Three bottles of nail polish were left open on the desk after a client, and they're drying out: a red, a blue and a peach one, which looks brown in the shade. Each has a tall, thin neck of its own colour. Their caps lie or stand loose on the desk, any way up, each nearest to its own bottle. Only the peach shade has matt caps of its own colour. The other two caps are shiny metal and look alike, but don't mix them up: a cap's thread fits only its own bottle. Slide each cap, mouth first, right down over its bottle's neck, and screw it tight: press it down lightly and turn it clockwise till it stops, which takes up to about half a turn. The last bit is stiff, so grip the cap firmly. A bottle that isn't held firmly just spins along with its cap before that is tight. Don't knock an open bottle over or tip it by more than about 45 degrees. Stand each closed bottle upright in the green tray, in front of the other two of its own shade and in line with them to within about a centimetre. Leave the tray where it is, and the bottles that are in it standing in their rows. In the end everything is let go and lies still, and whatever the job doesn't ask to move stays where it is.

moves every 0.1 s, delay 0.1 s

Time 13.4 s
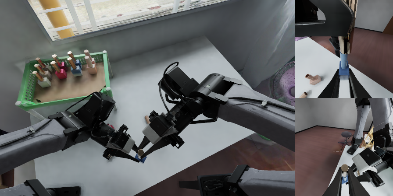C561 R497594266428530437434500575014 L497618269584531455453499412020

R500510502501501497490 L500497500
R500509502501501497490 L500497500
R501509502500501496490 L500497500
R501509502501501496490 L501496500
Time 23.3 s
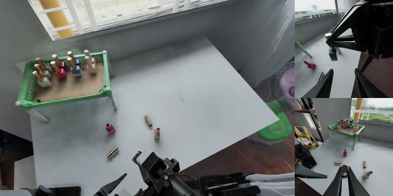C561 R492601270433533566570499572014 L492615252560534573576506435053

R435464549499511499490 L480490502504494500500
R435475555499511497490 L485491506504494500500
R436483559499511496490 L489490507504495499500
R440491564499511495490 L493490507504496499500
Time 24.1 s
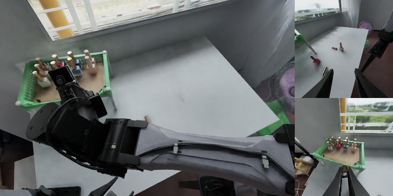C561 R450584310455535582588504547014 L487614251556535575579506439053

R462522569497510494490 L498493503503499499500
R471530558497509494490 L498497502
R478534549496507494490
R487535532496505494490
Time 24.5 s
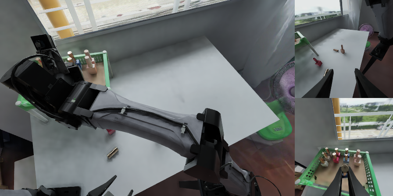C561 R435587334466535587594504535014 L487612252555531577580507440053

R492532521496503495490
R498527509497502494490
R499520504498501496490
R499516503498501497490
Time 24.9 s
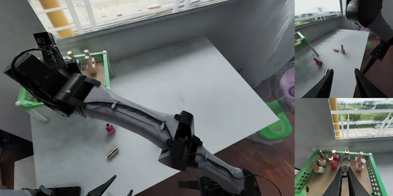C561 R433591338469538587594502533014 L487612252555531577580508440053

R498514503
R498514503
R498517503
R498517503
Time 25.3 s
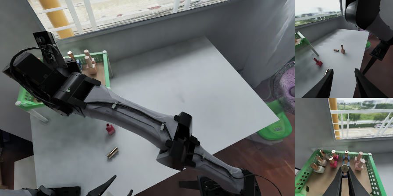C561 R434591338469538587594501533014 L487612252555531577580508440053

R498514503
R500507502
R501497501
R502490501
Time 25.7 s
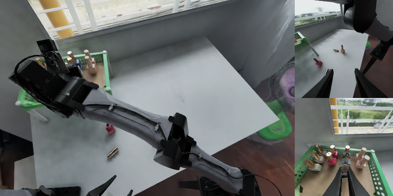C561 R433597339471541586595498533014 L487611252555531577580507440053

R501490501
R501490500
R501490500
R500490500
R500491500
R500490500
R500491500
R500491500
R500491500
R500493500
R500496500
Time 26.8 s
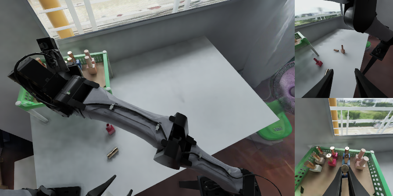C561 R433595339470540587595500532014 L486612252555531577580507440053

R501501499
R501505499
R500506499
R500505499
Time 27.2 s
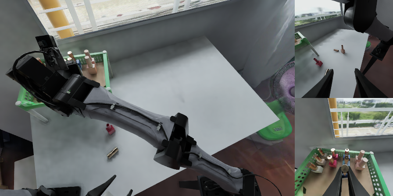C561 R433595339470540587595500532014 L486612252555531577580508440053

hold
hold
R500503500
R501507501
R501513502
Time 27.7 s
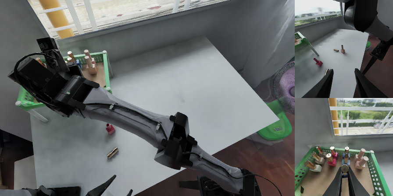C561 R433598339471542586595498532014 L486612252555531577580508440053

R500513503501500501490
R498509504502500503490
R498506505502500504490
R499505504
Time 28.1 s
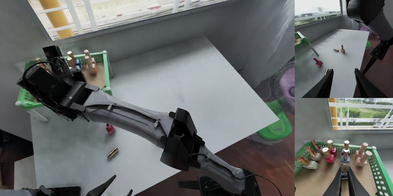C561 R434603339472542586595498532014 L486612252555532577579507440053

R499507503
R499507503
R500507502
R500507502
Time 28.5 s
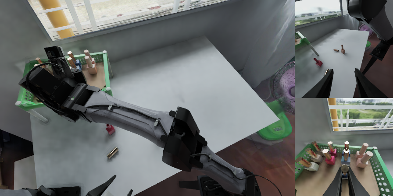C561 R433603339471540587595500532014 L486612252555532577579507440053

R501507501
R501507501
R501507501
R501507501
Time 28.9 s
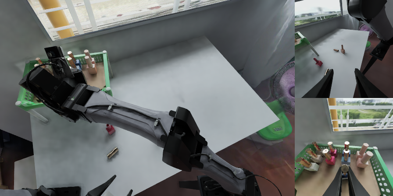C561 R433603339470539587595501532014 L486612252555532577579507440053

R501507501
R501507501
R501506501
R501506500
R501506500
R500506500
R500506500
R500506500
R500506500
R500506500
R500506500
R501505500
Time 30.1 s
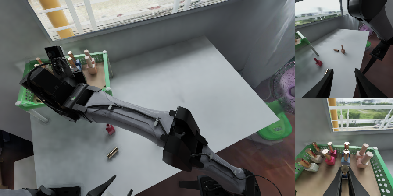C561 R433603340470539587595501532014 L486612252555532577579507440053

R501505500
R500505500
R500505500
R501505500
R501505500
R500505500
R500504500500500498524 L503503502500498500500
R500504500500500499524 L506506505500496500500
R500502499500500499519 L515513511499491499500
R498496496 L523520516499486499500
R500487486502500503500 L532526523499482497500
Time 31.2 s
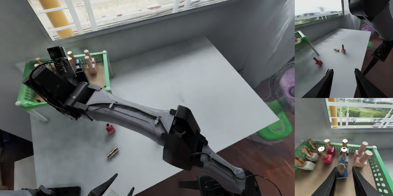C561 R435605340472542586595497532037 L488614255551532580582509444053

R504479477502500503500 L539527525498479494500
R523461472499500504500 L545524527497477489500
R541446470495500504500 L546524529497477487500
R561450468485500503500 L542524532498476486500
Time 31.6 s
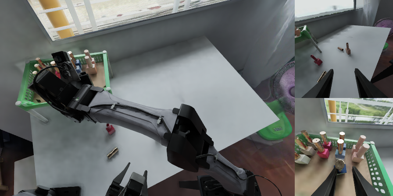C561 R440608337475547584594491533037 L497625264531532590592512464053

R573457470477500503500 L538525535499476487500
R579483470466500499500 L531523534501478490500
R582511472457500494500 L523521532502480493500
R574537467451499489500 L513516525503485497500
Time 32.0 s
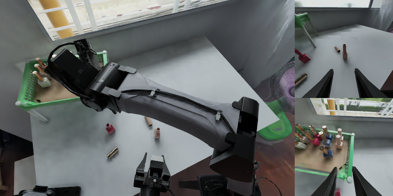C561 R466599331478571567593496535037 L511635276510533594599500489053

R567553459447497486500 L506511519503489499500
R558556453445496485500 L500506512504493501500
R551558453445495485500 L498503508504496501500
R543565457447494484500 L498502506504497502500
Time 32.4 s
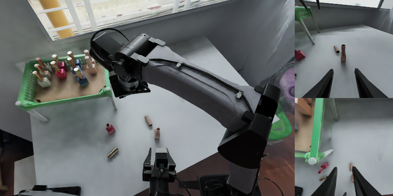C561 R488617325494598521593498536037 L513638280504533594600496497053

R539568458449493484500 L498501505504498502500
R528553464460494489500 L498501505504498503500
R517536471471495493500 L498501505504498503500
R506513480484496498500 L499501505503498503500
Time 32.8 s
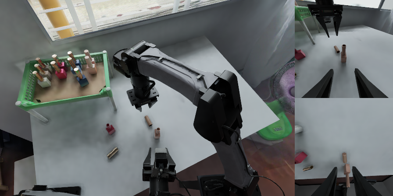C561 R500640318512597477592498539037 L512638280503531595600497498053

R501500485492496500500 L499500504502499502500
R499496490496497501500 L500499502
R499496492497498500500
R500496493
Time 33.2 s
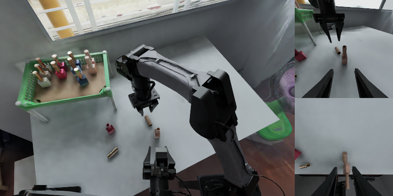C561 R500641316511595472591501541037 L512638281501530596600499499053

R500496493
R500496494
R499497496
R499497497
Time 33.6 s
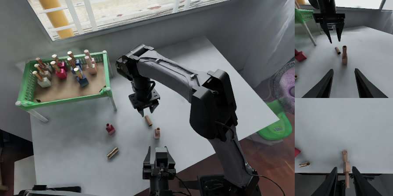C561 R501640315512595470591501541037 L512638281501530596600499499053

R499497498
R500498499
R500498499
R500498498
R500498498
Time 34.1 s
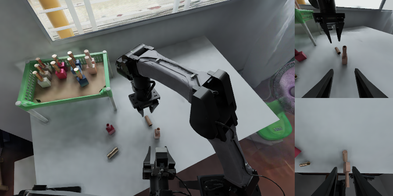C561 R501640315512595470591501541037 L512638281501530596600499499053

R501499498
R501499498
R501499498
R501499498
R501499498
R502500498
R502500498
R502500498
R502500498
R502500498
R502500498
R503505497 L500505505
R503510496500498499500 L501509510
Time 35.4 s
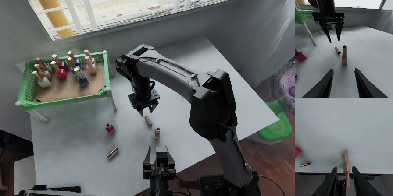C561 R500640315512595471591501541037 L512638281502530596600499499053

R504522495500497499500 L501519521500499499500
R503531496501496500500 L499529531
R498533503504496503500 L498529535
R491533512508497507500 L501523533
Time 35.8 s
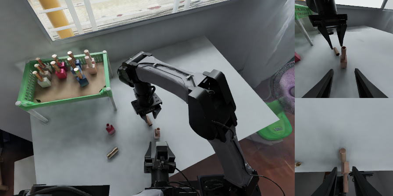C561 R505645309519591464590498543037 L512643288500529596600499501053

R485527518510498509500 L505512523
R484523520510498509500 L507507515500502498500
R483517520510499509500 L505505507
R485515518509499508500 L501506502
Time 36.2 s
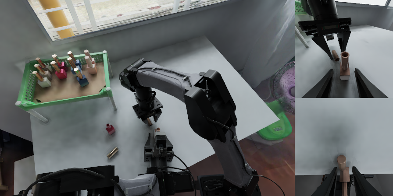C561 R506650309519591464590499545037 L513646296499528596600499501053

R487514517509499507500 L498506501
R488514516508499506500 L497507501
R488513516508499506500 L496507500
R488513516508500506500 L495507500
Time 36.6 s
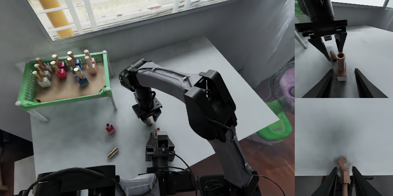C561 R505651309519592465589499545037 L514646296500528596600499500053

R488512515507500506500 L495507501
R489510514507500506500 L497505501
R490507512506500505500 L499502501
R492505510505500504500
